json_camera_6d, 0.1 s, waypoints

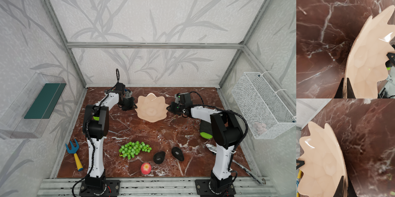R 140 71 1021, -56 4 83, 76 41 50, 6. L -86 62 1015, 59 33 73, 80 -39 -47, 5. Camera 893, 1 -64 -77
{"right": {"position": [0.140, 0.071, 1.021], "rotation": [0.320, -0.912, 0.258, 0.763, 0.409, 0.500], "gripper": 0.006}, "left": {"position": [-0.086, 0.062, 1.015], "rotation": [-0.130, -0.860, 0.493, 0.796, -0.387, -0.466], "gripper": 0.005}}

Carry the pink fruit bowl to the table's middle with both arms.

{"right": {"position": [0.139, 0.076, 1.028], "rotation": [0.355, -0.894, 0.275, 0.760, 0.447, 0.472], "gripper": 0.000}, "left": {"position": [-0.087, 0.067, 1.028], "rotation": [-0.121, -0.861, 0.494, 0.772, -0.394, -0.499], "gripper": 0.000}}
